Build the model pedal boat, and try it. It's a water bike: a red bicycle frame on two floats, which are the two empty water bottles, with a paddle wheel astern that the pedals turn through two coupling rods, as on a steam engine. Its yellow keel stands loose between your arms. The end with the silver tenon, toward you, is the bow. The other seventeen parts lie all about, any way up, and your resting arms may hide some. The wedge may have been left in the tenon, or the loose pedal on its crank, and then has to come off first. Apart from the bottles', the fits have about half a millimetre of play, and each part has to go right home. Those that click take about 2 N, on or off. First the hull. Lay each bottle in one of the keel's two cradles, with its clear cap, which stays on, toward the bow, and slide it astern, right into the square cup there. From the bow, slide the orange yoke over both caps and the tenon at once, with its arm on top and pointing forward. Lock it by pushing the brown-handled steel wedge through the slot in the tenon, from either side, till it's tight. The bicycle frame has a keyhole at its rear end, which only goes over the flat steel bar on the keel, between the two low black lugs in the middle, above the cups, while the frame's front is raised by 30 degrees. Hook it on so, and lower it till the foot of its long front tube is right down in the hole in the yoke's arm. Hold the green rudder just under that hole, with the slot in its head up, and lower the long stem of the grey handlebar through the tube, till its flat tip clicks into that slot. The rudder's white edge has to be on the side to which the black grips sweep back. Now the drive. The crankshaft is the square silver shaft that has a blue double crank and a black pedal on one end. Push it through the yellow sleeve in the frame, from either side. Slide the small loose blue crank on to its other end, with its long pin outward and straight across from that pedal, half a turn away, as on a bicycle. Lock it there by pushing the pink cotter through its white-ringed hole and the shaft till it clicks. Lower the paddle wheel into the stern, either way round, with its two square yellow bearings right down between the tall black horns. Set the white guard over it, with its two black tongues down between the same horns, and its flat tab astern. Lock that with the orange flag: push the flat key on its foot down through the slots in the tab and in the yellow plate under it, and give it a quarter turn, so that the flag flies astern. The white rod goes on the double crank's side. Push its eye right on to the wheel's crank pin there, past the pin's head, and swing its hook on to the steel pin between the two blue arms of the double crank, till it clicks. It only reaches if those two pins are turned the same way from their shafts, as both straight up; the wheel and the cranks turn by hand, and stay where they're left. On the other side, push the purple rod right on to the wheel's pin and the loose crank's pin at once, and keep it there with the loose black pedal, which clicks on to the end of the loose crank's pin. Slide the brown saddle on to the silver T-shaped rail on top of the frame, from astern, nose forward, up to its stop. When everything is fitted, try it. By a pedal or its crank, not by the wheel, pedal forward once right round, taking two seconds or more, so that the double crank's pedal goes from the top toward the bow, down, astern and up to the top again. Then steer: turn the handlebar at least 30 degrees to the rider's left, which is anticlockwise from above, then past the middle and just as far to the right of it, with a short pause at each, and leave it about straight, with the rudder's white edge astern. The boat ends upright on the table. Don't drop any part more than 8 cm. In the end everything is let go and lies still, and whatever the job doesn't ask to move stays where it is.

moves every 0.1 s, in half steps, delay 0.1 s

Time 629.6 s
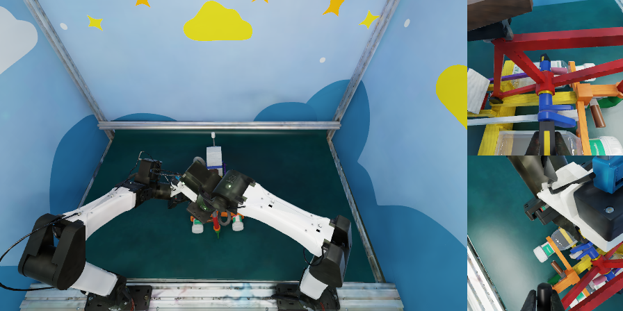C552 R472663327456586525549499587012 L468684350587549512507512401012

R501504464497444499490 L496500493498502501514
R503504465497444499490 L488498489497504499500
R503504465498446501490 L481492487
R506502467498446501490 L477486487497504499500
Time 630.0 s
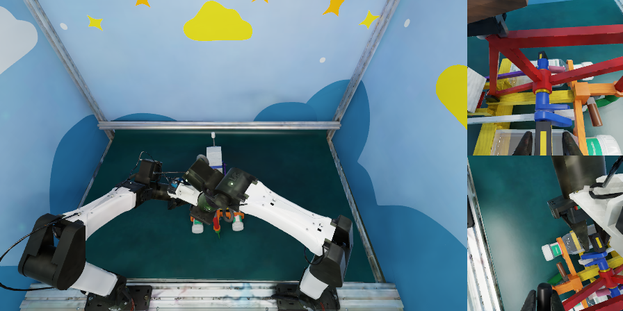C552 R472663324452587514526499597012 L468685349586550510506510401027

R508502466498446501490 L469478489
R508502468497448499490 L465472490501504496500
R508502474497462499490 L475470493503506495500
R508502479497468499490 L482464497506506492500
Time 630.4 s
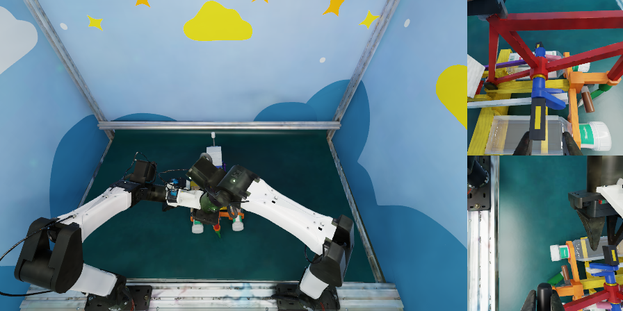C552 R472663320449586502503499600012 L463685348585552510507508401027

R506502481497474499490 L486460502508506491500
R507502483497476499490 L487460504508504491500
R506500485497478497490 L488458508508504491500
R506500487497480497490 L490458508508504491500
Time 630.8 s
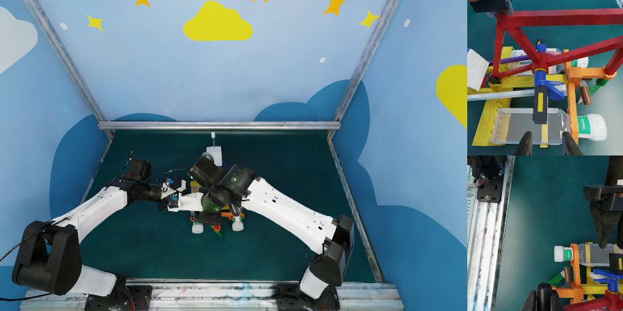C552 R473663318449586496491499600012 L460684347584553511508508401027

R505500490495484497490 L492462507508504491500
R507500489496480499490 L496466506508504491500
R507500489497474499490 L499470504506504492500
R506500492497480499490 L501470504505504490500
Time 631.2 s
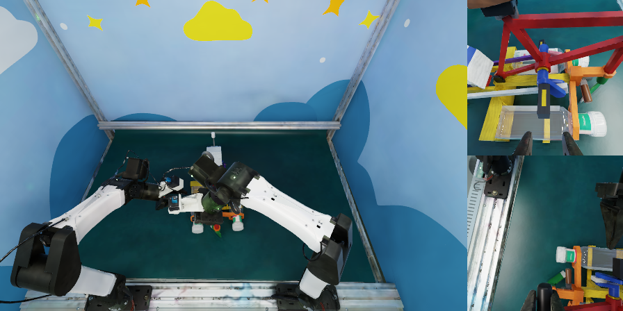C552 R473663317450586492482499598012 L458683348584553512508509401027

R503500495497488499490 L502470506505504490500
R501500497 L502470506505504490500
R500498500 L502474506506504492500
L503484501504504494500
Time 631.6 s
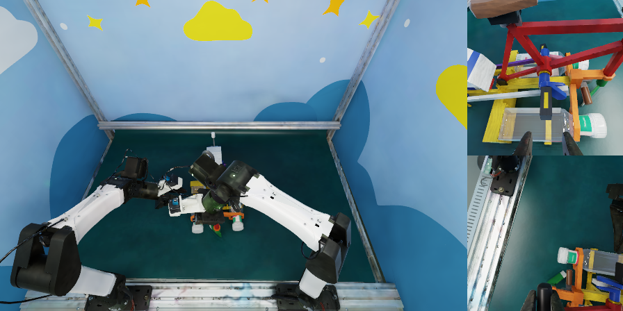C552 R474663316451586489477499597012 L458680348586550512508510401027

L501494497
L499498498
hold
hold
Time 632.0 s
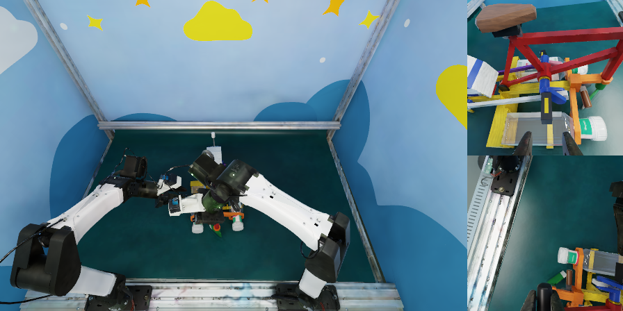C552 R474663317451586488476500597012 L459679348587548511506511401027

hold
hold
hold
R494500508500518500490
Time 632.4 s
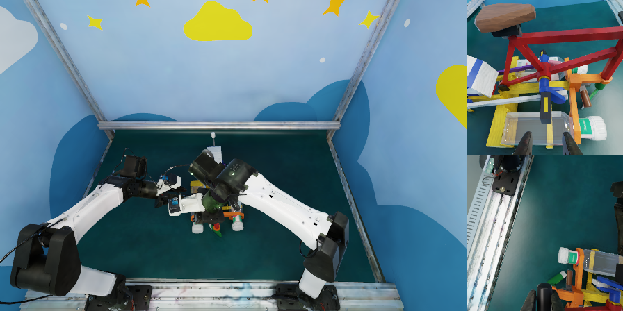C552 R474663316451586488475500597012 L459679348587548511506511401027

R489500516501532502490
R485500526501548502490
R488500533503556501490
R490498539503562503490
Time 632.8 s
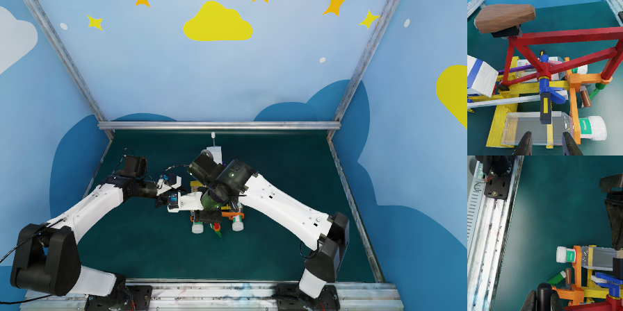C552 R473663318451587493487501599012 L459679348587548511506511401027

R492496540503564503490
R494496540503564503490
R497496537504562505490
R501496535502560506490
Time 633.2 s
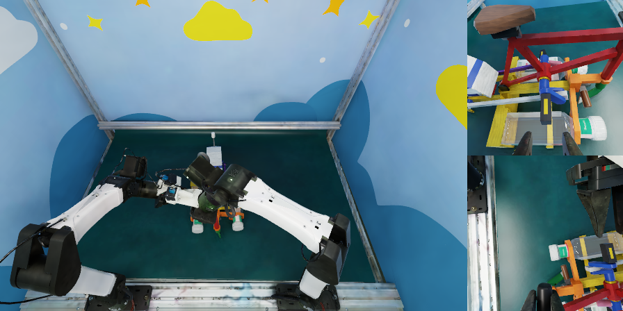C552 R471663322451587506513500599012 L459679348587548511506511401027

R504496537502560506490
R507498534501560504490
R509498533501560504490
R510500530501560504490
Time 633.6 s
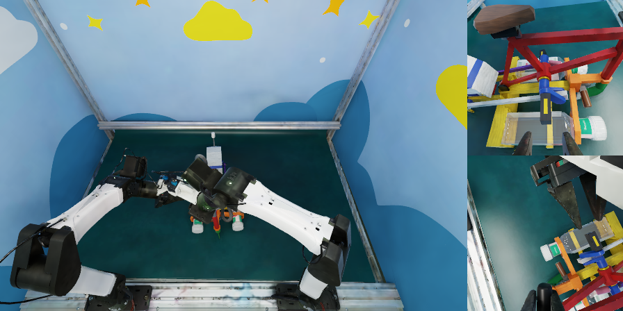C552 R472663325454587518536500593012 L459679348587548511506511401027

R512500530501558504490
R517502526501558502490
R521504525500558500490
R521504525500558500490
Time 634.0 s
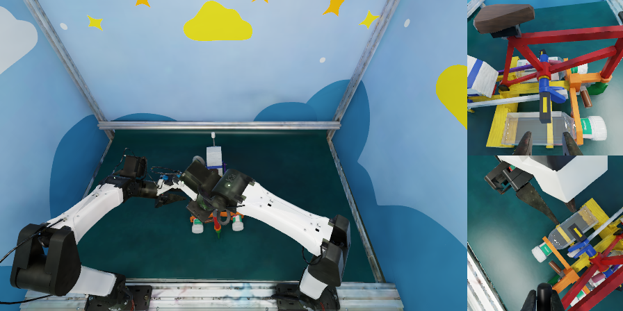C552 R473663329459587529558500582012 L459679348587548511506511401027

R521504525500558500490
R520502523500558500490
R521502520500556500490
R523502520500556500490
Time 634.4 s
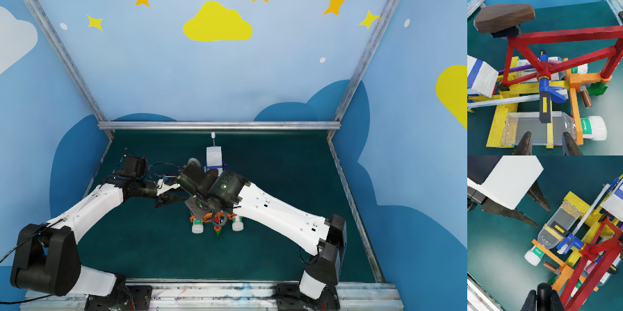C552 R475663332468586539576499565012 L459679348587548511506511401027

R525502517499554503490
R521502512499542503490
R518502509499538503490
R513502508501536502490
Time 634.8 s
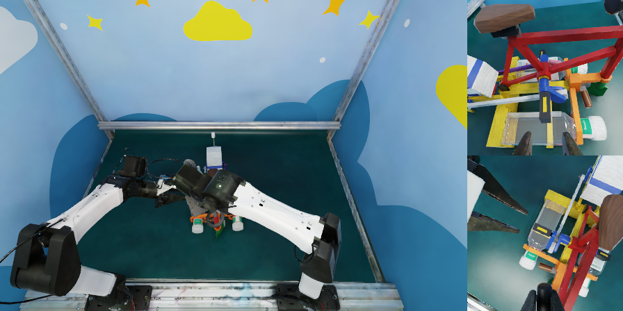C552 R477662335476586545588500548012 L459679348587548511506511401027

R508502506500526500490
R505502503500516500490
R500502500501510502490
R499502498501506502490
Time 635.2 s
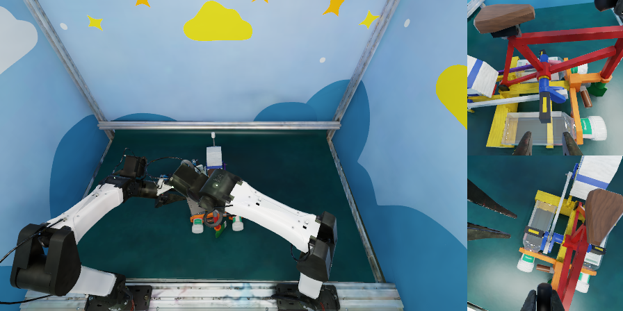C552 R478662335481586547592499539012 L459679348587548511506511401027

hold
hold
hold
hold
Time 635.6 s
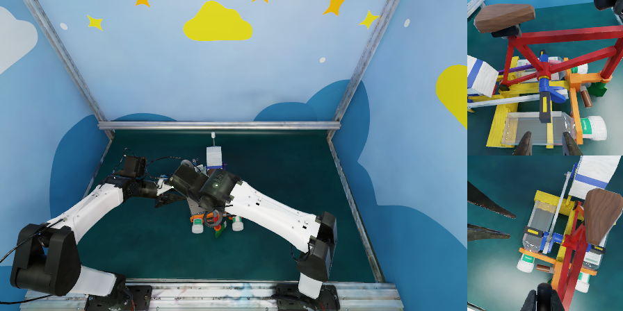C552 R478662336481586547592499538012 L459679348587548511506511401027

R492500496500488500490
R485500492500470500490
R477500487501454502490
R470498480501444504490
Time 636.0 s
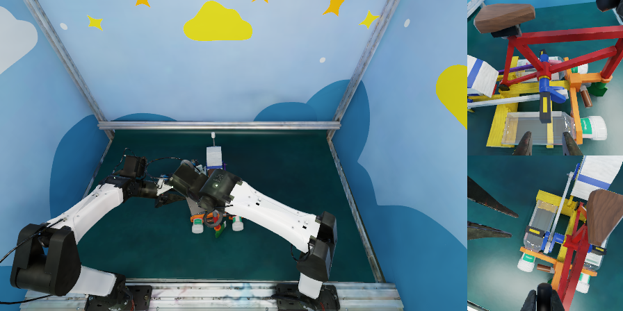C552 R477663335479586546590499543012 L459679348587548511506511401027

R472498478501440504490
R471496476501440504490
R477496482501454504490
R479496482502458506490
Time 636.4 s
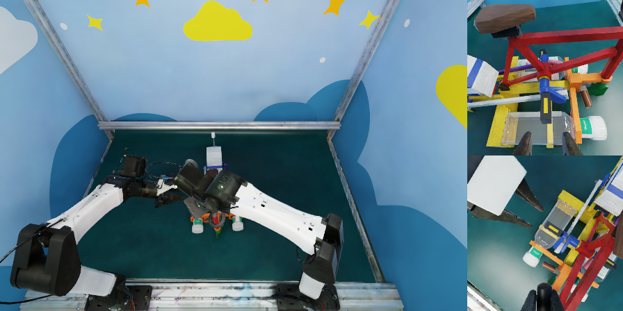C552 R474663332469586539577499564012 L459679348587548511506511401027

R483496480502458506490
R485496480502454506490
R485496480502454506490
R491498480503456503490
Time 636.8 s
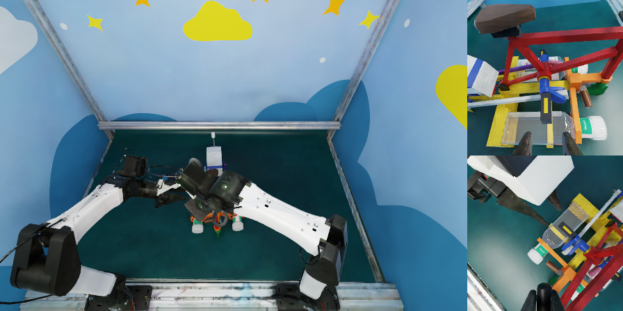C552 R473663330462587533565499576012 L459679348587548511506511401027

R496498482503462501490
R498500488503472501490
R499498492501482502490
R501498496501488504490
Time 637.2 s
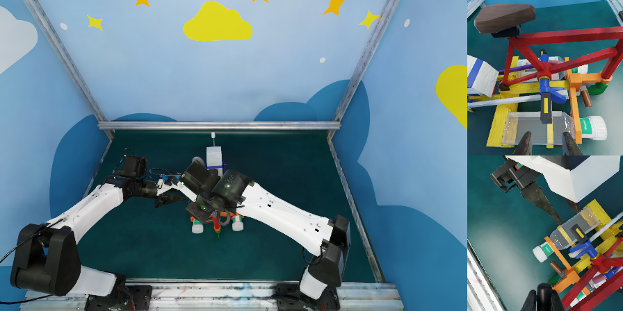C552 R472663328458587527553499585012 L459679348587548511506511401027

R501498497501492504490
R502498499501494504490
R502498499501494502490
hold
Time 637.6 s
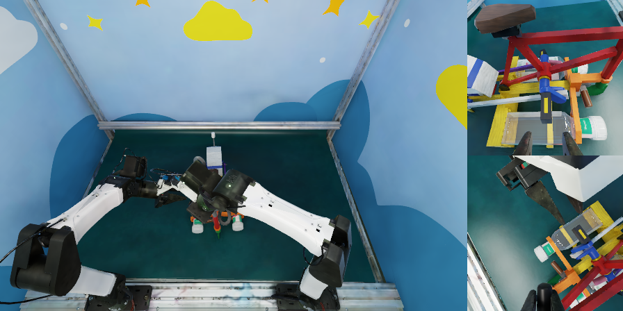C552 R472663327457586525550500587012 L459679348587548511506511401027

hold
hold
hold
hold
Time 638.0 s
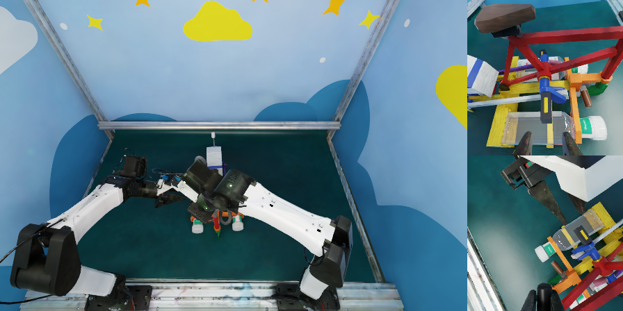C552 R472663327456586524548500588012 L459679348587548511506511401027

hold
R498500501
hold
R499502498500500500516
R499502498500500500516
R506500494499500496514
R506484494500500500500
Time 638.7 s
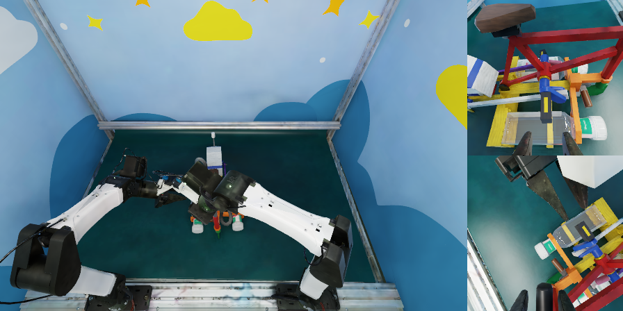C552 R474665327458588523548500588026 L459679348587548511506511401027

R506468492
R506458492
R508442491504498505500
R511426490505498509500
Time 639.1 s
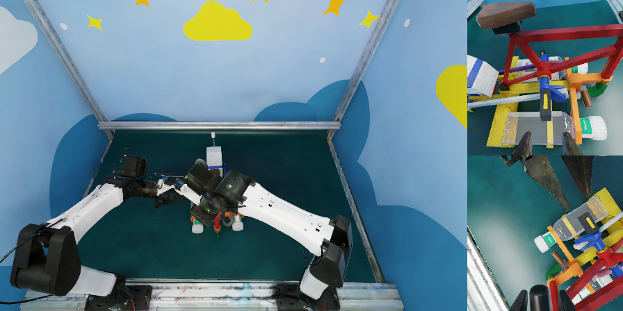C552 R476666326461590521548500588027 L459679348587548511506511401027

R510410491508500512500
R510404491509500516500
R506416492509500516500
R502430493509498514500
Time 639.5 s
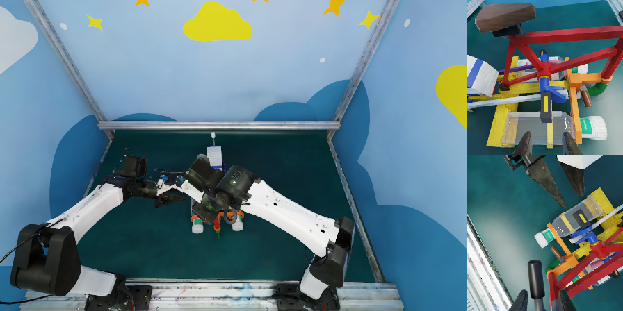C552 R478660325461590521548500588027 L459679348587548511506511401027

R500446494508500512500
R495452497508500512500
R493452498509500514500
R493450498509498514500
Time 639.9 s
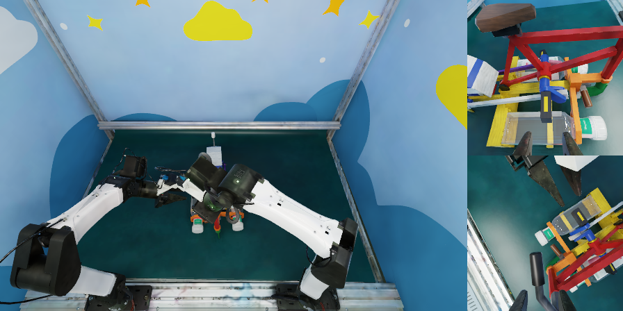C552 R479658324461590521548500588027 L459679348587548511506511401027

R494454500506498513500
R496466499506500511500
R497486499
hold
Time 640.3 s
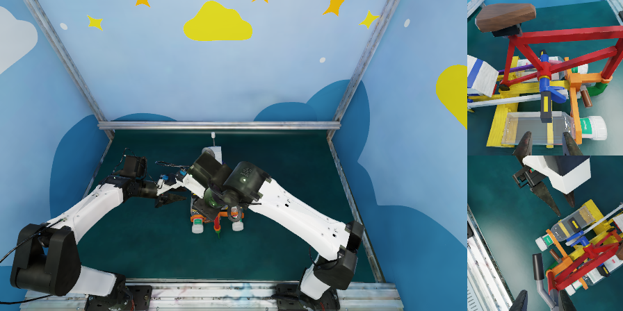C552 R478652325456586525548500588027 L459679348587548511506511401027

R496508499
R496508499
R496508501
R496508501
R496508499
R497508499
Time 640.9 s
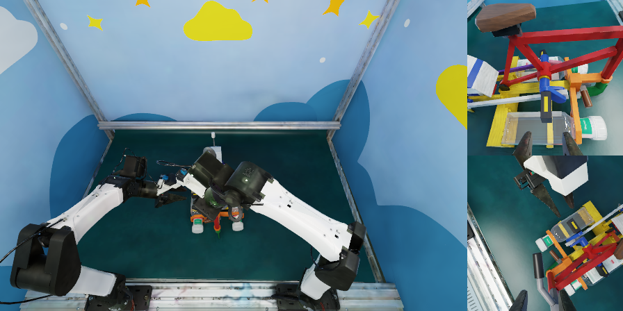C552 R478651325455586525548500588027 L459679348587548511506511401027

R497508499
R498506501
R498504501
hold
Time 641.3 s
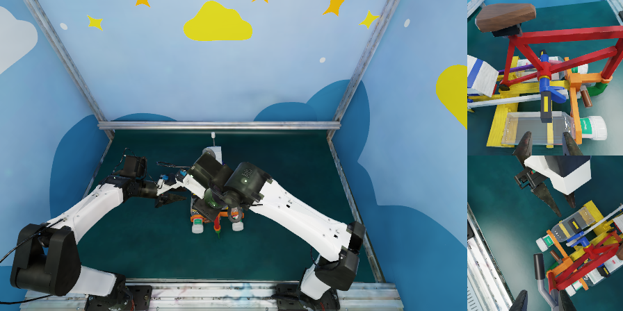C552 R478652324455586525548500588027 L459679348587548511506511401027

hold
hold
hold
hold
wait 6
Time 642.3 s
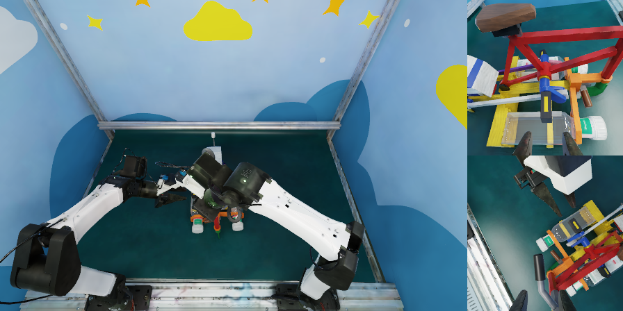C552 R478652324455586525548500588027 L459679348587548511506511401027

hold
hold
hold
hold
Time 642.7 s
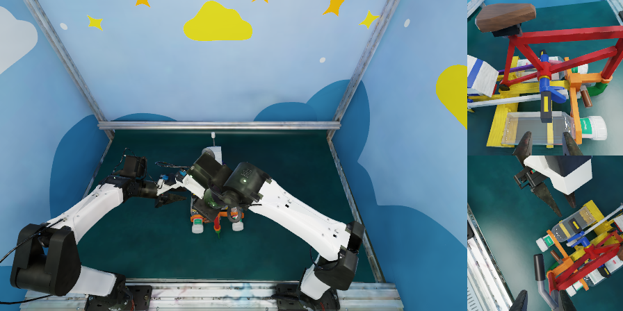C552 R478652324455586525548500588027 L459679348587548511506511401027

done
